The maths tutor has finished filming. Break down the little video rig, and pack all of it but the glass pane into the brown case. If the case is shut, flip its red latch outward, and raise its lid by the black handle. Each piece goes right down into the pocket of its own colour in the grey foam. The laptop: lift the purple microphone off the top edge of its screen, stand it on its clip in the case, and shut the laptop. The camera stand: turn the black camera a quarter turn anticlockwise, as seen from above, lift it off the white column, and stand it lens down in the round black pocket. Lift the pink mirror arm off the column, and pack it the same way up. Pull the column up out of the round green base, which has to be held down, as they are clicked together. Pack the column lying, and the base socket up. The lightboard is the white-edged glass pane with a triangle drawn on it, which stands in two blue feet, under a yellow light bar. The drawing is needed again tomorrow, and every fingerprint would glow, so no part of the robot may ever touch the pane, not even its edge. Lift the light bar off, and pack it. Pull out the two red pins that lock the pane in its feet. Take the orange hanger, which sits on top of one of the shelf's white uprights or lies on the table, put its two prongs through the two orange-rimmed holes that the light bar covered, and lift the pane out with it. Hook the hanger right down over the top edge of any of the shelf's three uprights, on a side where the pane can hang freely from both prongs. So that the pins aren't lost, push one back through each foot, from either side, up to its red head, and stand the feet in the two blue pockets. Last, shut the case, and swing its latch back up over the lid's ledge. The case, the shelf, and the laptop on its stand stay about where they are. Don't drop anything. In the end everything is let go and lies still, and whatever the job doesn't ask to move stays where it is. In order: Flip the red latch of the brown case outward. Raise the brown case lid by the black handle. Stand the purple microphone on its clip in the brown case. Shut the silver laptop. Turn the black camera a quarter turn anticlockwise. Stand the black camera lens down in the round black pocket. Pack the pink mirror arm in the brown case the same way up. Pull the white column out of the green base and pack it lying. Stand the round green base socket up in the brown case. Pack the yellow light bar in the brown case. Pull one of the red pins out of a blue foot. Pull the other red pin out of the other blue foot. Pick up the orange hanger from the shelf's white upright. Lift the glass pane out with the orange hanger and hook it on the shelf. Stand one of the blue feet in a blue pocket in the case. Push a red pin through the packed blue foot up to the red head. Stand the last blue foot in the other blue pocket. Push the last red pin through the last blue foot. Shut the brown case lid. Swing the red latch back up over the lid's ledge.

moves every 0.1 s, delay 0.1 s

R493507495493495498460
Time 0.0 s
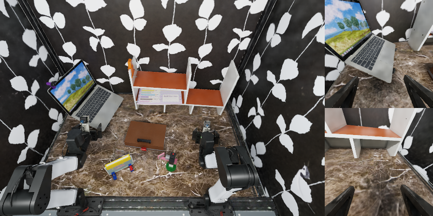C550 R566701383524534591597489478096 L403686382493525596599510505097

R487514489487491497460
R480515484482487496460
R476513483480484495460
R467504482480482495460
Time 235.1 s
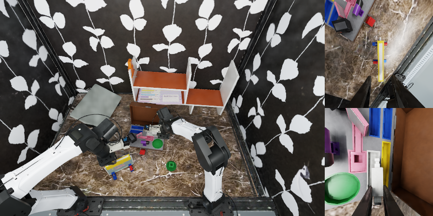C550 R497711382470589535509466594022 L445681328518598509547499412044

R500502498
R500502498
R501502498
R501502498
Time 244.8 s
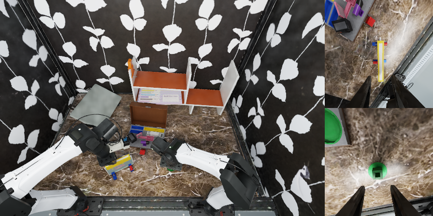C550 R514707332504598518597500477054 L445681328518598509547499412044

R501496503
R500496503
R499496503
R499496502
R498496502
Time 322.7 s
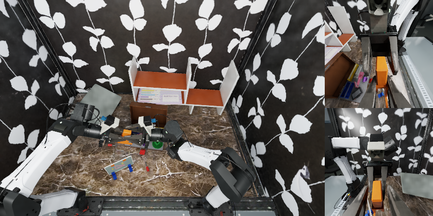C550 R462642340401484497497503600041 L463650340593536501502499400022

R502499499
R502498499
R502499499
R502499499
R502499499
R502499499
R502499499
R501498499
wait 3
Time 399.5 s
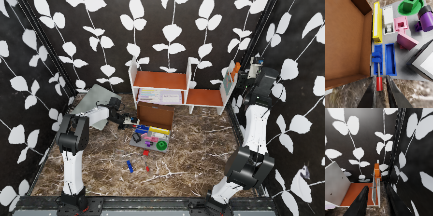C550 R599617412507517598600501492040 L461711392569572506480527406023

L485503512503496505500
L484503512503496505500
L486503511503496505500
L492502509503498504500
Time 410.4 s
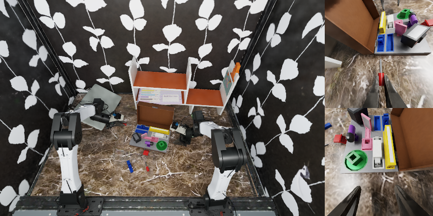C550 R520712374433573515524501597070 L443710396583556506491524403013

R494508501500500502500
R489516503501499503500
R484518504501499503500
R482516503501500503500
R484508504501500503500
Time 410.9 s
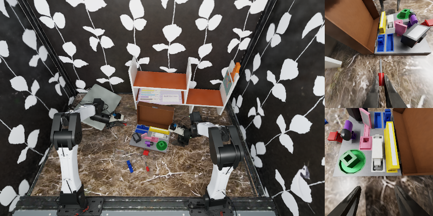C550 R517716375432572514522501598070 L443710396583556506491524403013

R486503506
R489501506500500502500
R490499507500499502500
R489497508
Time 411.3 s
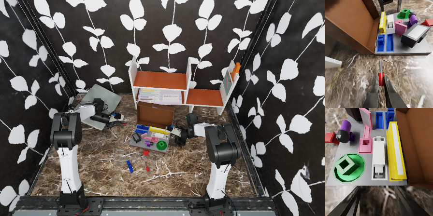C550 R514718375432572513521502598070 L443710396583556506491524403013

R486497509502497502500
R485497508502496502500
R483498508502496502500
R483498506502495502500
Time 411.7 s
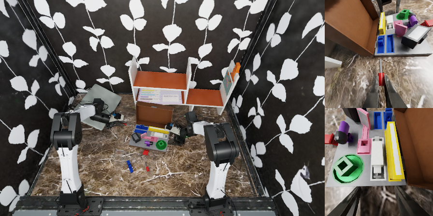C550 R512718377432572512520503598070 L443710396583556506491524403013

R483498506502495502500
R483498506502495502500
R482498505503494503500
R484498504503495503500
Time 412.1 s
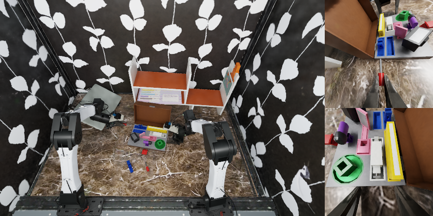C550 R510718379432572510518503598070 L443710396583556506491524403013

R486499502503496503500
R488498501503496503500
R488498501503496503500
R488499501503496503500
R488499501503496503500
R488498501503496503500
R488498501503496503500
R486499500503496503500
R485498500503495503500
R483498500503494503500
R482498499503494503500
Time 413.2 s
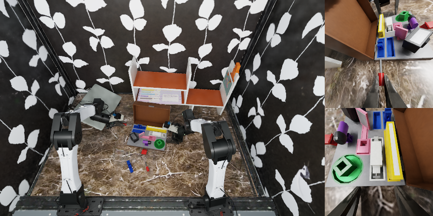C550 R510718379432572510517503598070 L443710396583556506491524403013

R481498499502493503500
R481498497502493503500
R482499497502494503500
R484499496502495503500
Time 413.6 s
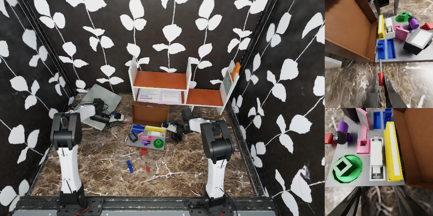C550 R508718380432573509515502599070 L443710396583556506491524403013

R487499495501495503500
R489499495501495503500
R489499495501495503500
R489499495501495503500
R489499495501495503500
R489499495501495503500
R489499495501495503500
R489499495501495503500
R489499495501495503500
R489499495501495504500
R489499495501496504500 L505502499499499501490
R489499495501496504500 L509504498
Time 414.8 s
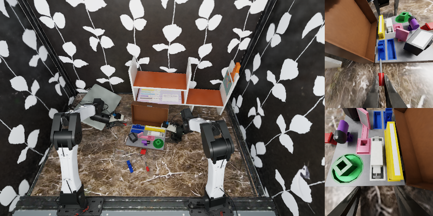C550 R508718380432573509514501599070 L443710396583556506491524403013

R489499495500496504500 L509504497
R489499495501496503500 L510505495497498502490
R490499495500496503500 L511504494497498502490
R490499495500496503500 L511503494497498502490
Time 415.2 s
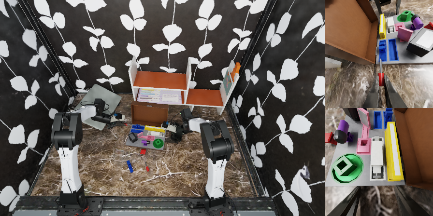C550 R508718380432572509514500599070 L445711397582556507493523403013

R491499495500497503500 L510500495
R492498495499497503500 L510497497500500501490
R494499495499498503500 L510496497
R496499496 L510496496501501501490
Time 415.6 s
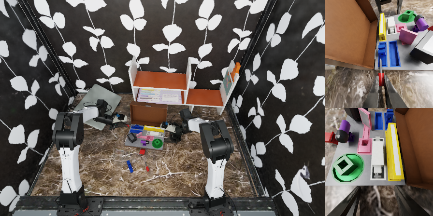C550 R507718380431572509512499599070 L447713396582557507493521403013

R496499496 L507496496
R497499496 L505496496
R497499496 L504496496
R497499496 L504496496
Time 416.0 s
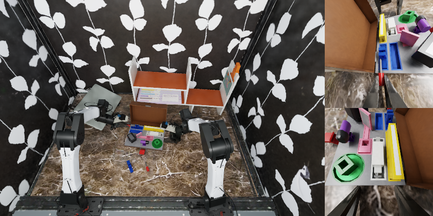C550 R506718380430571509512499599070 L448713396582557506492522403013

R497499496 L503496496
R497499496 L503496496
R497499496 L503495496
R497499496 L503494497
R497499496 L503494497
R497499496 L503495498
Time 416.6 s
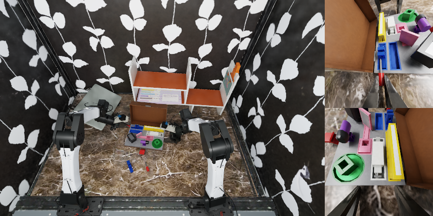C550 R506718380430571509512499599070 L448713396581558507492522403013

R497499496 L503496499
R497499496 L503497499
R497499496 L503497499
R497499496 L503497499
R497499496 L503497499
R497499496 L503497499
R497499496 L503497499
R497499496 L503497499
R497499496 L502498499
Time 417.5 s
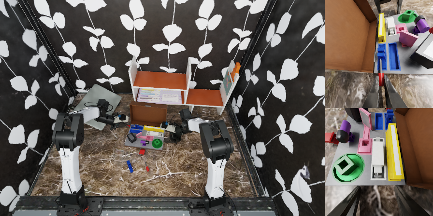C550 R506718380430571509512499599070 L449712396581558507492522403013

R497499496
R497499496 L499504499
R497499496 L499504499
R497499496 L499504499
R497499496 L499504499
R497499496 L499504499
R497499496 L499504499
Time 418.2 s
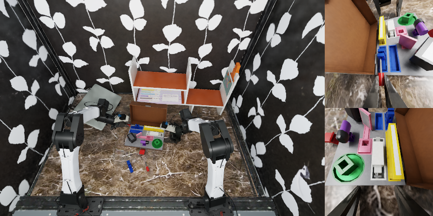C550 R506718380430571509512499599070 L449711396581558507492523403013

R497499496 L499504499
R497499496 L499504499
R497499496 L499504499
R497499496 L499504499
R499499496 L497504499
R500499496 L496504500
R502499495 L494504500498499500490
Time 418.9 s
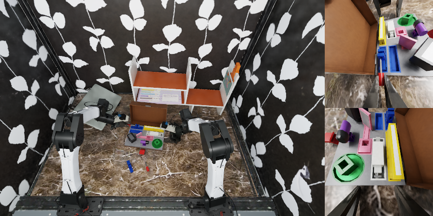C550 R506718380430571509512499599070 L449710395582557507492523403013

R504499495 L493504500
R503499495 L492503501
R503499495 L491501503500498501490
R503499495 L491501504501498502490
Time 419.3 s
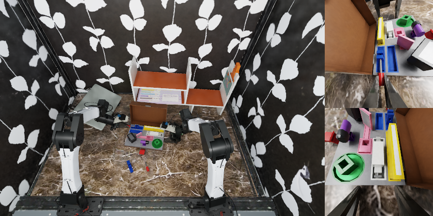C550 R506718380430571509511499599070 L449711394582556505492520402013

R503499495 L492501505502498502490
R503499495 L492501504502498502490
R503499495 L492501504502498502490
R503499496 L492501505502498502490
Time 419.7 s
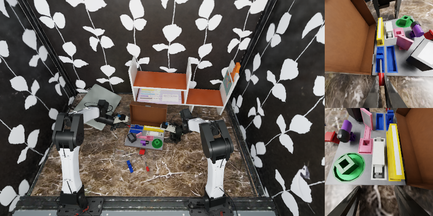C550 R506718380430571508510499599070 L449711394583556505492519402013

R503500497 L492500506503498502490
R503500499 L493500506503498502490
R503501499 L494500505503499502490
R503501500 L496499504
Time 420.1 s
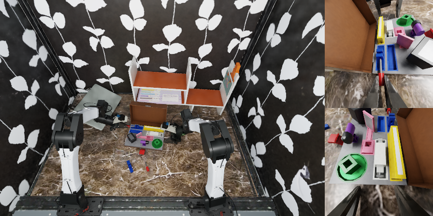C550 R506717379428569507510500600070 L448712394583556506494520402013

R503501500 L498499503
R503501501 L499499503
R503501502 L499499502
R503500505502501497500 L499498502
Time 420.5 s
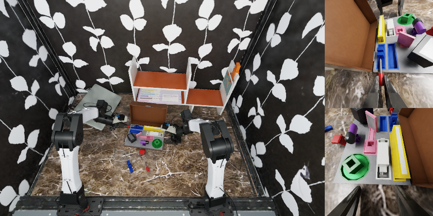C550 R506718377428569505509503600070 L448712395582557507494520402013

R503499507503501497500 L500498501
R503499507503501497500 L500497501
R503499507503501497500 L500497501
R502499507503501498500 L500497501
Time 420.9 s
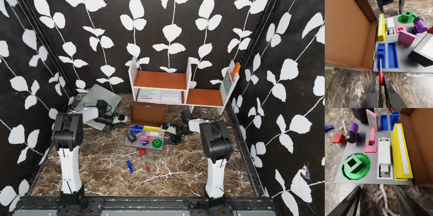C550 R506718377428569504509504599070 L447712395581558507494520402013

R501498507503501499500 L500497501
R500497506 L500497501
R500497506 L500497501
R500497506 L500497501
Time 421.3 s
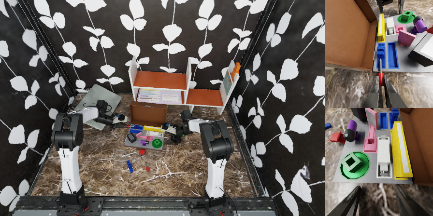C550 R507718377429570505510503599070 L447712395581558507493521402013

R500497505 L500497501
R500498502 L500497501
L501497501
L500498500
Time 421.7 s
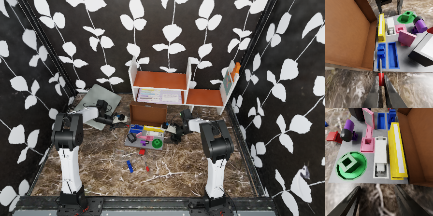C550 R507718379429570507510500599070 L447712395581558507493521403013

hold
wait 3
L498500499499499500490
R499499499 L496500497
L494500496498498500490
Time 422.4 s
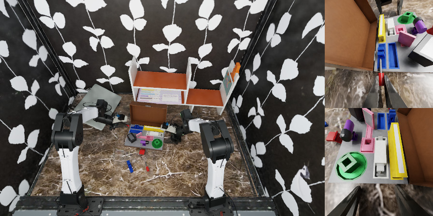C550 R507718379429570507510500599070 L447711395581558507494522403013

L493502495498498500490
L497504494497499500490
L502507493497500500490
L505508492497501500490
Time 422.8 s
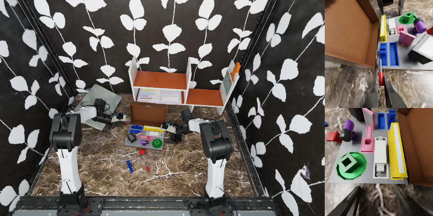C550 R507718379429570507510500599070 L445710396581557509495523403013

L507508493497502500490
L505508493497501500490
L505508493497501500490
L505507494
L504508494
L504508494
L504508494
L504507494
L502507495
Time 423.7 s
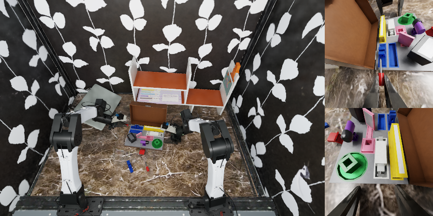C550 R507718378429570507510501599070 L446710395581557508494522403013

L501505498
L500504500
L500503500
L500503500
L499503500
L499502500
L500502500
L500502500
L500502500
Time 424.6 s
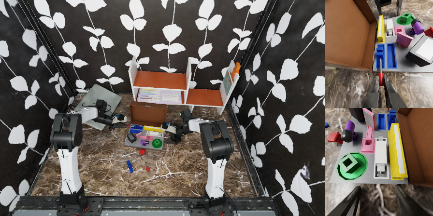C550 R507718378429570507510501599070 L447711394581558507494521402013

L500502500
L500502500
L500502500
hold
hold
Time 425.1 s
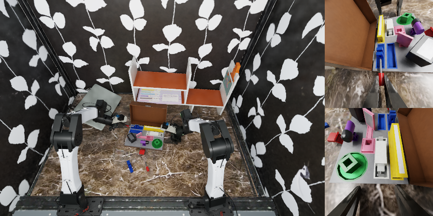C550 R507718378429570507510501599070 L447711394581558507494520402013

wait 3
L501499501
L502499501
L503499501501501500490
L504499502
L504499502
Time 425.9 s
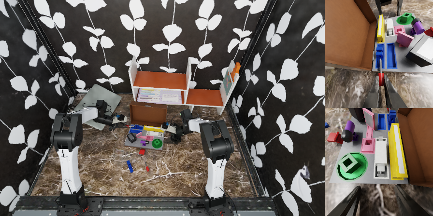C550 R507718378429570507510501599070 L447712394581558507494520402013

L503498502
L501497503
L501497503
L501497503
L501497503
L501497503
L501497503
L500497502
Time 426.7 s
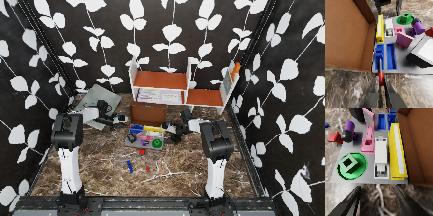C550 R507718378429570507510501599070 L448712394582558506493520402013

L500498501
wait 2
L501499500
L502498500501501500490
L503498500
L504498501
L505499500501502500490
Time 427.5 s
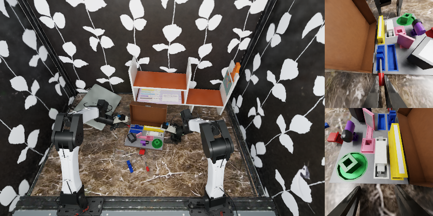C550 R507718378429570507510501599070 L449711394582558506493521402013

L505499500
L503500500
L501502499
L500502499
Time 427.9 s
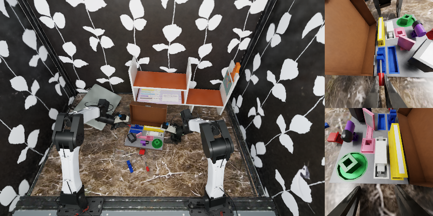C550 R507718378429570507510501599070 L450711395582557506492522403013

L500502499
L500502499
hold
hold
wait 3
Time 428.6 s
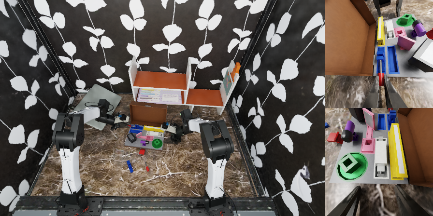C550 R507718378429570507510501599070 L450711395582557506492522403013

L503500500
L507500500500502500490
L510500500
L511500499500503500490
L511501498500503500490
L510501499
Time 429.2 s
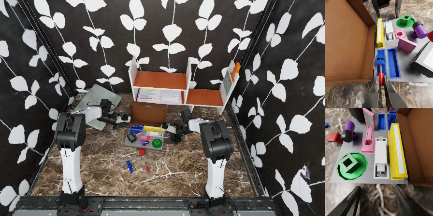C550 R507718378429570507510501599070 L453711395582558504489522403013

L507501499
L506500499500502500490
L507500500
L507501500501502500490
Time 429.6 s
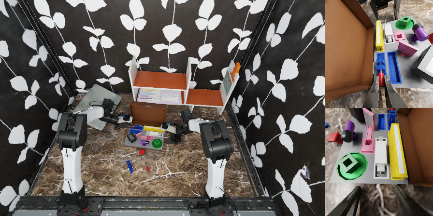C550 R507718378429570507510501599070 L455711394582558502487523404013

L508501499
L505501500
L503500501
L502501501
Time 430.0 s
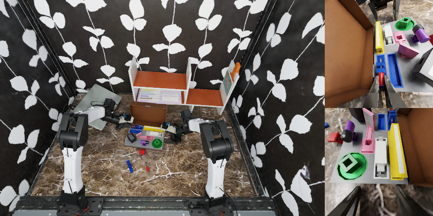C550 R507718378429570507510501599070 L457711394582558501485523404013

L502501501
L502500501
L502501501
L502500501
L502501500
L502500500
L502501499
L502501499
L502501499
L502501499
L502501499
L502501499
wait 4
L501501499500501500514
L501501499500501500511
L501501499500501500508
L496498501
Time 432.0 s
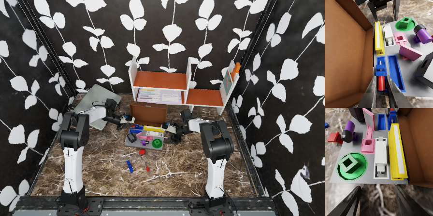C550 R507718378429570507510501599070 L460712393582558499483523404023

L491496503
L491496503
L492496502
L495496501
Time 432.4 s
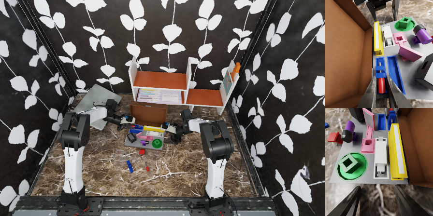C550 R507718378429570507510501599070 L459712394582558500484523404023

L499496500
L501496500
L501496501
L501496501
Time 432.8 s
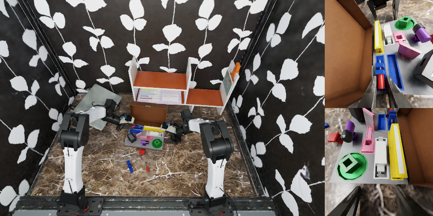C550 R507718378429570507510501599070 L458712394582558500484522404023

L501497500
L501498500
L501498500
L500498500
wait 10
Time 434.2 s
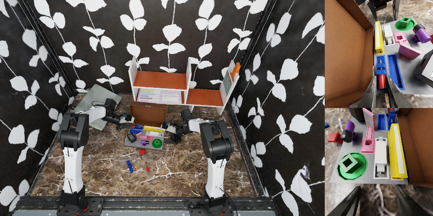C550 R507718378429570507510501599070 L458712394582558500484523404023

hold
hold
L497491505501496499500
L493481510503493499500
L488469510503486500500
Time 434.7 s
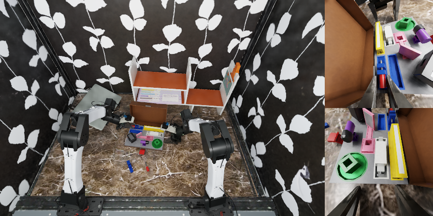C550 R507718378429570507510501599070 L458710395582557502486525404023

L483462509502480501500
L486471502496476502500
L491483498492473503500
L495497493487471504500
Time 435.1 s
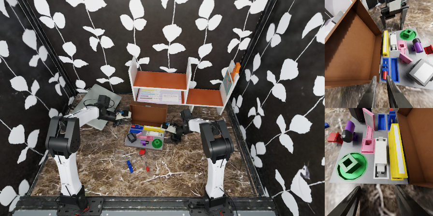C550 R507718378429570507510501599070 L454697394581556516501526404023

L496504491485470504500
L498503490486470504500
L497501490487469504500
L496500489488468504522
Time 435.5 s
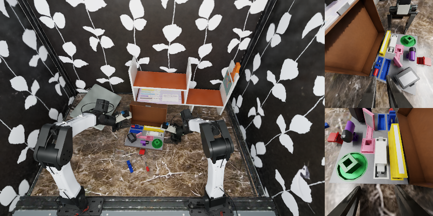C550 R507718378429570507510501599070 L454696386574562526524513404023

L495502487488468504522
L494504486488468504513
L493505485488467505500
L493506484488467505500
